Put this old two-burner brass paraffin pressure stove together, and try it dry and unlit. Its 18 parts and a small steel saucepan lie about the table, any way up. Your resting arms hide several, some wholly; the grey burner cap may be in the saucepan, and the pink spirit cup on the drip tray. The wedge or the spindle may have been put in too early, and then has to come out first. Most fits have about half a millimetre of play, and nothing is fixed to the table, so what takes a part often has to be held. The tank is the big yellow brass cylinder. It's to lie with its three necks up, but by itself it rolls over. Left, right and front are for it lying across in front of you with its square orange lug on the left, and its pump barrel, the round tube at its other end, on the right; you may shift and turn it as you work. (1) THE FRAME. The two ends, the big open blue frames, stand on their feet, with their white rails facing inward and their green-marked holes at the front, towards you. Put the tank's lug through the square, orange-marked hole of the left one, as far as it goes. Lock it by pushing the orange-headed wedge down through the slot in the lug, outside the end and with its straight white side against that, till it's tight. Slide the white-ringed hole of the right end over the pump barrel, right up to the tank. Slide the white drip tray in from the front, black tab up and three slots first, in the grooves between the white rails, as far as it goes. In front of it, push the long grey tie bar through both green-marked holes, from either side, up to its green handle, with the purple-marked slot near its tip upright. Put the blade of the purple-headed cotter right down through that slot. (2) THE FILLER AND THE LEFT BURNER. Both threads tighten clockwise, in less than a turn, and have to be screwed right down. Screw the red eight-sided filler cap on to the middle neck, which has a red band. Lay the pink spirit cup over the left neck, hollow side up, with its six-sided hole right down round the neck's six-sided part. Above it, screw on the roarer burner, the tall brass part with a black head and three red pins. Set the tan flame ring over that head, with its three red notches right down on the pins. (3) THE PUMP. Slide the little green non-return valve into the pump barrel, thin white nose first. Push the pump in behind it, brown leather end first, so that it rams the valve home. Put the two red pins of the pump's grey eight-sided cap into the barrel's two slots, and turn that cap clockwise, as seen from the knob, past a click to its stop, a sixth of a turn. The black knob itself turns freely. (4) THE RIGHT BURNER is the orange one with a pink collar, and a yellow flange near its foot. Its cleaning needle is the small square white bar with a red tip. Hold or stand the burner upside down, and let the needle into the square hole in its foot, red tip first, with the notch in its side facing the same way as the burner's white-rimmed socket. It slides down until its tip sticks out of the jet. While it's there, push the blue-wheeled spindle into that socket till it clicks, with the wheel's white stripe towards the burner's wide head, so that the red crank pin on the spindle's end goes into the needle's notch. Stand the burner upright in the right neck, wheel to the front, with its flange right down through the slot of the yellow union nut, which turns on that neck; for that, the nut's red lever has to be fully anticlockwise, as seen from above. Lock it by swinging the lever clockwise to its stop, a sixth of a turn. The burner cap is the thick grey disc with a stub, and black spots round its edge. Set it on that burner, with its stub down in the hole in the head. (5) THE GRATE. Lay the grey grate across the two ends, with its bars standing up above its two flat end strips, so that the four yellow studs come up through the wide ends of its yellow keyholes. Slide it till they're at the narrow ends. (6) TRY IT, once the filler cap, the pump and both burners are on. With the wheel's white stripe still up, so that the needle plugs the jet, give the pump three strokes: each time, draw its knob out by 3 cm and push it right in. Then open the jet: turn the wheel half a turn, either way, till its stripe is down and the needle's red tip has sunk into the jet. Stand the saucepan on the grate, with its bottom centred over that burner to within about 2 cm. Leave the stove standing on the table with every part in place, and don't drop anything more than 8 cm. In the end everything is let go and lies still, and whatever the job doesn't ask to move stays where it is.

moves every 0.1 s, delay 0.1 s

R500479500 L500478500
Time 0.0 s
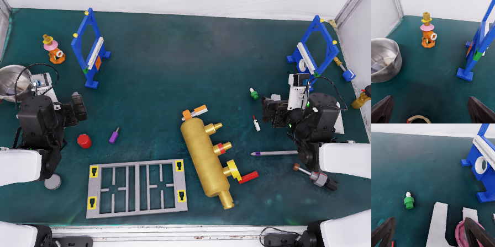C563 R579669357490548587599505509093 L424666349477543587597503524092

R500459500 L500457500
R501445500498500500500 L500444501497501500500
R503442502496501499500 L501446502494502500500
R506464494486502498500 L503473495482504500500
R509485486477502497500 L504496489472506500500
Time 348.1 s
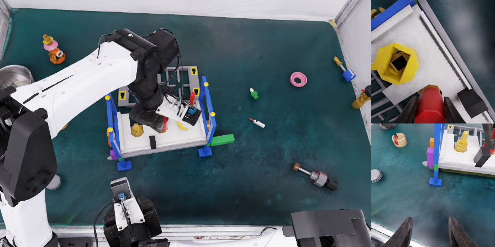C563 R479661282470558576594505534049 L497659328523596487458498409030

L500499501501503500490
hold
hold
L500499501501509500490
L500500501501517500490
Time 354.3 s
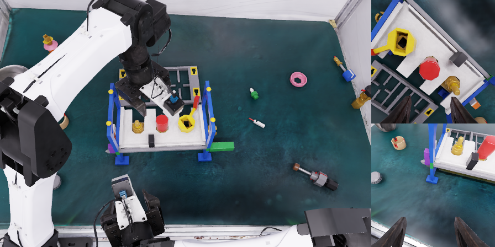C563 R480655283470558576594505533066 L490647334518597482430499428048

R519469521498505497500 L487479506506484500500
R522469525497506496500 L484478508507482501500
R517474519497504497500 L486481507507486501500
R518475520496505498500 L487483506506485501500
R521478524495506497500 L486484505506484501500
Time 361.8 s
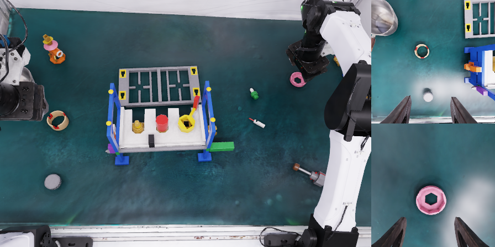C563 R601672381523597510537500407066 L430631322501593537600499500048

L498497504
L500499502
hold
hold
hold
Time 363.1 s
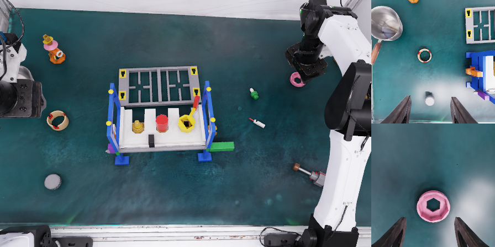C563 R602676382523597511539501408066 L429629323499591541600500501048

R505519497
R505516498
R504515498
R504515496
R503515496
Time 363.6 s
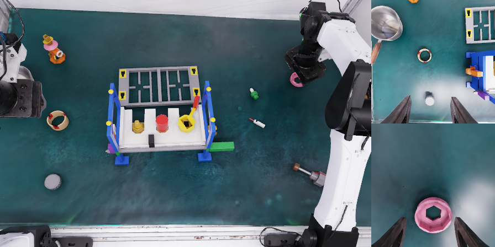C563 R603679383523597512540502408066 L429629323499591541600500501048

R503513495
R502512495
R502510494497500499500
R502510494497500499500
R502510494497500499500
R502510494497500499493
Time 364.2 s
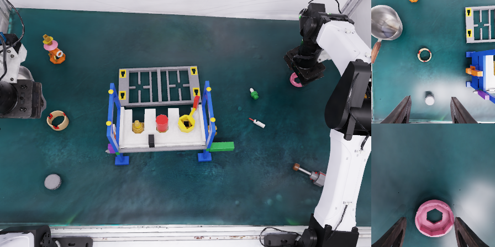C563 R603680383523596512540502408066 L429629323499591541600500501048

R502509494497501499493
R502505497
R502501498
R502499499
R502499499
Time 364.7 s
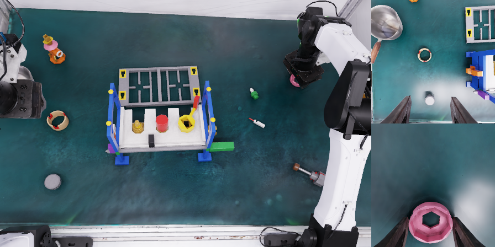C563 R603683382523597510540500408059 L429629323499591541600500501048

R502499500500501499460
R502499500500500500460
R500499500500500500460
R499499501501500501460
R498499501501500501460
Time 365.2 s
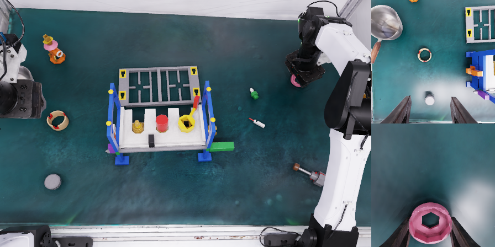C563 R604683382525596510539499408052 L429630323499591541600500501048

hold
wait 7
R495487498500499500490
R491474496499498499490
R475462491499493497490
R457451486499489494490
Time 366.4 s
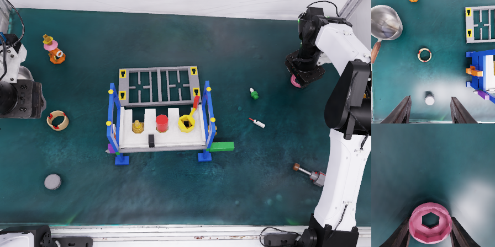C563 R604683381524597508540498408052 L429630323499591541600500501048

R444441482501484491490
R442438477501483489490
R449441470500483488490
R457445467500484487490
R463448461499484488490
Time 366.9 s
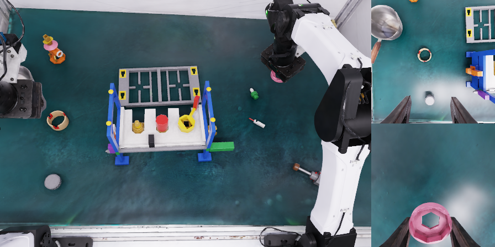C563 R580666374529595514558494419052 L429630323499591540600500501048

R464447458500483488490
R467446454501482490490
R470446451501481490490
R478452454501483492490
R484459459501485493490
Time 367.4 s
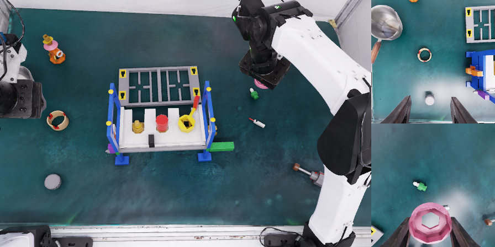C563 R562650357532592521575488435052 L429630323499591540600500501048

R489466461500486494490
R495474472500490495490
R495476471500489497490
R494476468501488498490
R491474461500486499490
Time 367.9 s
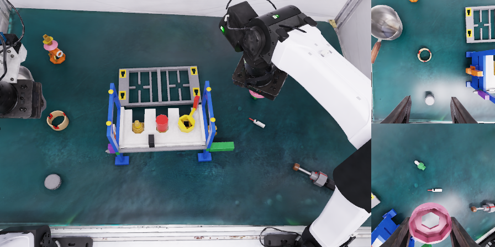C563 R556642344531592525584486448052 L429630323499591540600500501048

R491475469501489499490
R490478468500489501490
R490485464498489502490
R488486457497486503490
R490485466498489503490
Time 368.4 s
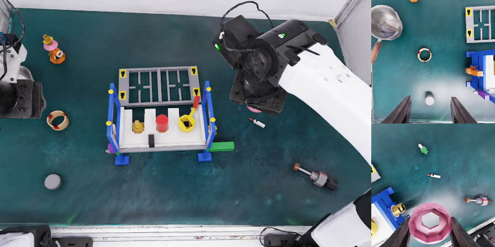C563 R551636331526593528591487461052 L429630323499591540600500501048

R487488467498490505490
R484494466497490505490
R479499460496488506490
R483496469498491506490
R480498474498493506490
